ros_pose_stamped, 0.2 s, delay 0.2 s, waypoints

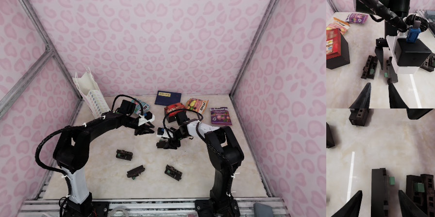R 324 -71 46, 0 65 -76, 100 -1 -1, 62. L 364 3 128, -1 -84 -54, -100 0 2, 31. Camera -121 -61 880, 65 0 -76, -1 -100 -1
right_pose: {position: {x: 0.3237, y: -0.0707, z: 0.0463}, orientation: {x: -0.667, y: -0.659, z: -0.244, w: 0.249}}
right_gripper: {position: 0.0622}
left_pose: {position: {x: 0.3642, y: 0.0027, z: 0.1280}, orientation: {x: 0.624, y: -0.616, z: 0.335, w: 0.345}}
left_gripper: {position: 0.0313}

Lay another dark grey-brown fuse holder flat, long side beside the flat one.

right_pose: {position: {x: 0.3243, y: -0.0698, z: 0.0410}, orientation: {x: -0.663, y: -0.668, z: -0.246, w: 0.233}}
right_gripper: {position: 0.0615}
left_pose: {position: {x: 0.3641, y: 0.0026, z: 0.1288}, orientation: {x: 0.624, y: -0.618, z: 0.332, w: 0.343}}
left_gripper: {position: 0.0319}
